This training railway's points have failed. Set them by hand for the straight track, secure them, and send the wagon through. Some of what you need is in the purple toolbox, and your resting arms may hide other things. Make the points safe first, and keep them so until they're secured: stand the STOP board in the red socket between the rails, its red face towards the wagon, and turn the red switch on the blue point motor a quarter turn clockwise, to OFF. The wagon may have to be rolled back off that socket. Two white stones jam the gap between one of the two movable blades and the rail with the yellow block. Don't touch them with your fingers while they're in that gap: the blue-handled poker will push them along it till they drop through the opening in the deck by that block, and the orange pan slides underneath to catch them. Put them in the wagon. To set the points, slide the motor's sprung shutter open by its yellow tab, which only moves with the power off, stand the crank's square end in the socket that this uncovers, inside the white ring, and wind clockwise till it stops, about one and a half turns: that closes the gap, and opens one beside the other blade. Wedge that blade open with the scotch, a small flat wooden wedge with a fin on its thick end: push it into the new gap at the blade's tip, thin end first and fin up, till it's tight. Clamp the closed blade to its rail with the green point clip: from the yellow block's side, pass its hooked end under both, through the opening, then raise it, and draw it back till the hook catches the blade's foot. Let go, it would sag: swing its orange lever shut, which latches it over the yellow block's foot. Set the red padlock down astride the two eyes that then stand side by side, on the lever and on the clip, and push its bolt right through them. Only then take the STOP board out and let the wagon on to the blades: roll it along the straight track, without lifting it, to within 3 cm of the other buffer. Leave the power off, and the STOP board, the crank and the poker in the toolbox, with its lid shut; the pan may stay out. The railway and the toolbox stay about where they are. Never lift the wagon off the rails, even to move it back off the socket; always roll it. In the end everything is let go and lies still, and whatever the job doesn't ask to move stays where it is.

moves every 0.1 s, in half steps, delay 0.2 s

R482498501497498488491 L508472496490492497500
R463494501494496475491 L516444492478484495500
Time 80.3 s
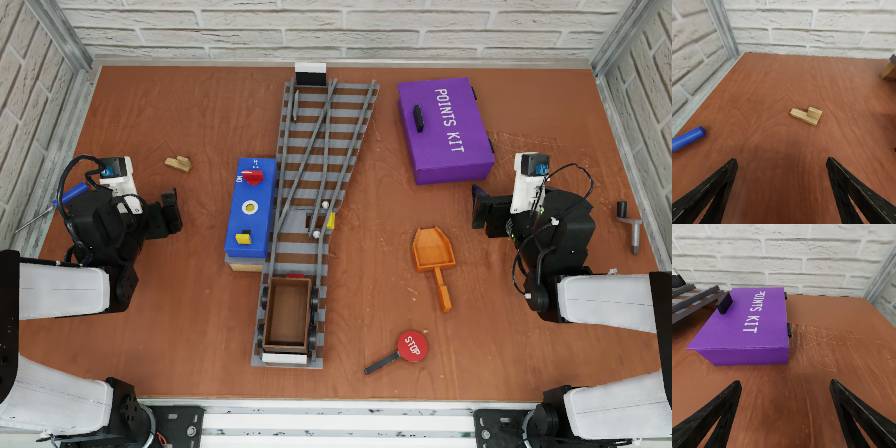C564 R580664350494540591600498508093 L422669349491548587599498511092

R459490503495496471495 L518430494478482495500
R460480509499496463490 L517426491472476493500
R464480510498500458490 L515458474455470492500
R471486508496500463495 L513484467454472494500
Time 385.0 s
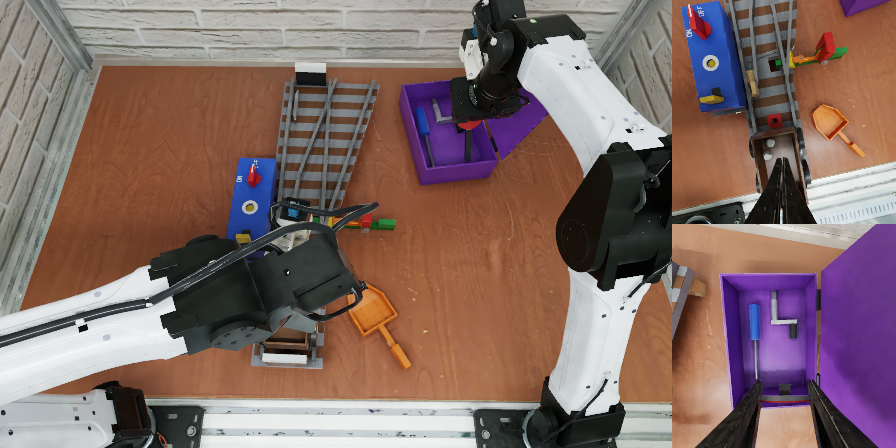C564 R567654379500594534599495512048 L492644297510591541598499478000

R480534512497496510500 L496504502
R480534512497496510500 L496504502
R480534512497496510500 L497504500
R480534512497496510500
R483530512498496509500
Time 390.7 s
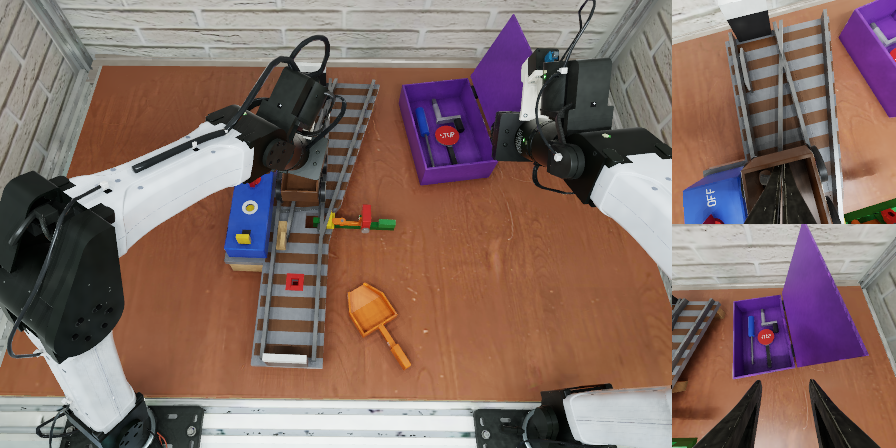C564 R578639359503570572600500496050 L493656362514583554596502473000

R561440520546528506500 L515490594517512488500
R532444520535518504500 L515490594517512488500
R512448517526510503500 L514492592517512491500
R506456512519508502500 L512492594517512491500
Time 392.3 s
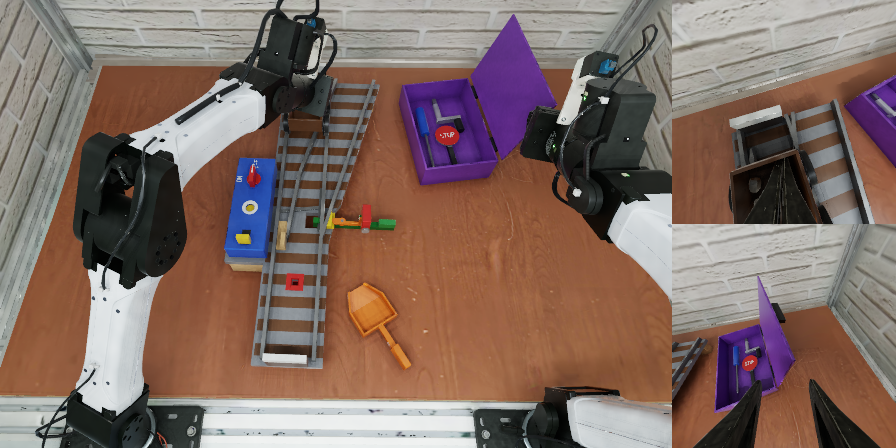C564 R589633360513552584598507480050 L497655397525569568594499466000

R500490500 L494502536505504497500
R499496502 L495502529505504497500
L494504521
L492504517
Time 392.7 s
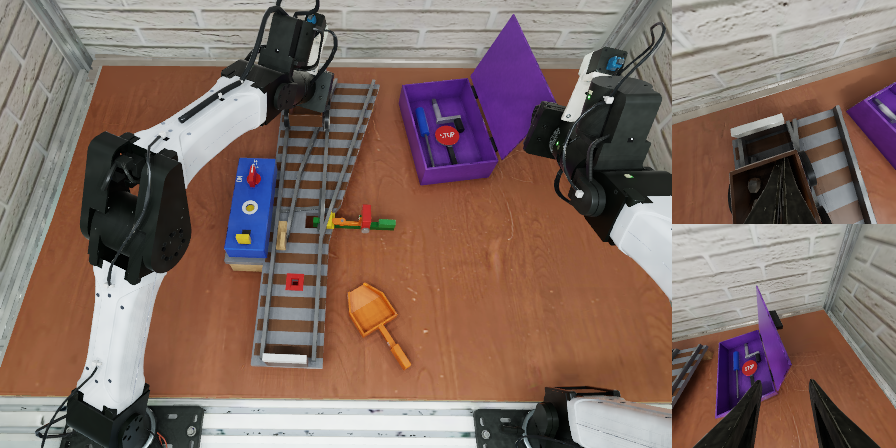C564 R590631361515549586597508478050 L498655400525568569594500466000

L492504517
L492504517
L492504517
L492504517
L492504517
L493504515
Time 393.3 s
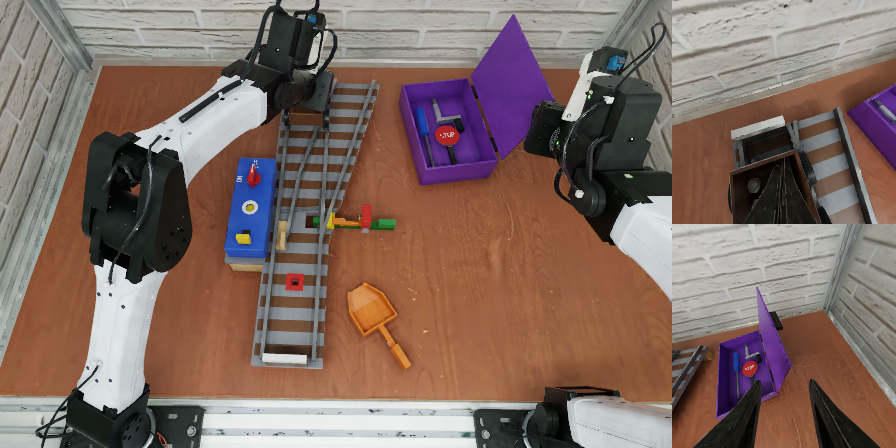C564 R590630361515549586597508478050 L498655401525568569594499466000

L493506509
L495508503
L494508501
L494508501
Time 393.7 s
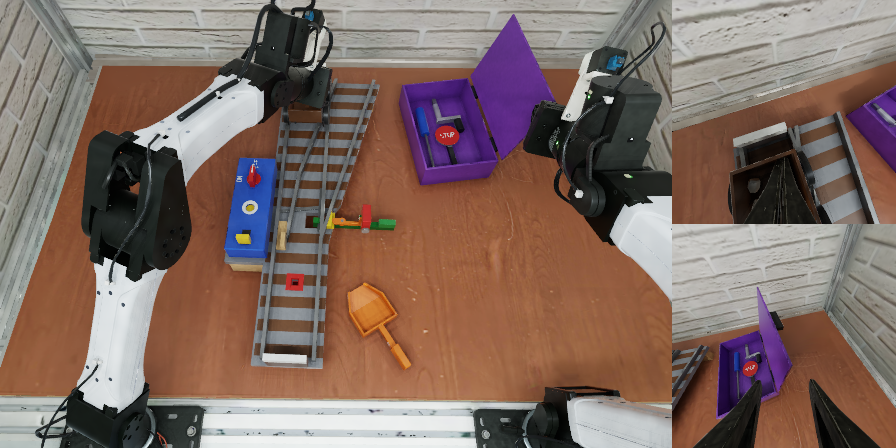C564 R590630361515549586597508478050 L498654403528566570593498464000

L494508501
L494508501
L494508501
L494508501
L494508501
L496508499
L496508499
L496508499
L496508499
L496508499
L496508499
L496508499
L495508496
L495508496
L495508496
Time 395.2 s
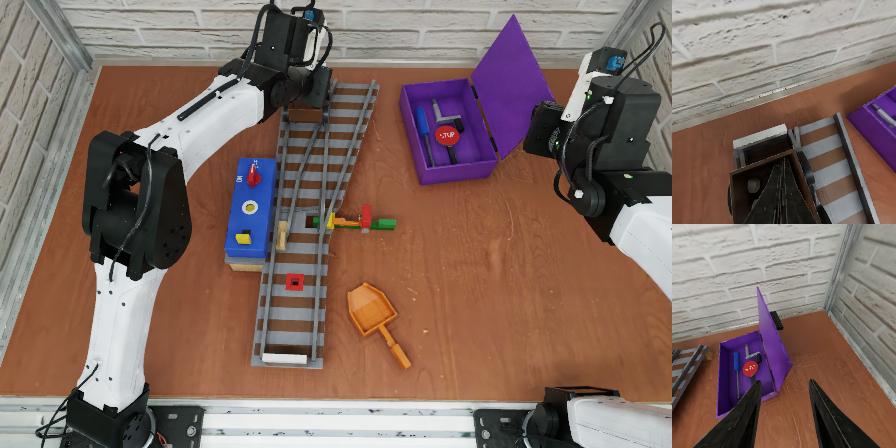C564 R590630361515549586597508478049 L498654403528565570593498464000

R502510517 L496508502
R504520537 L497508508
R508530552 L496508512
R510536564 L496510512
R488516554500494490495 L496510505493500502500
R467496545504488482495 L497510498493500502500
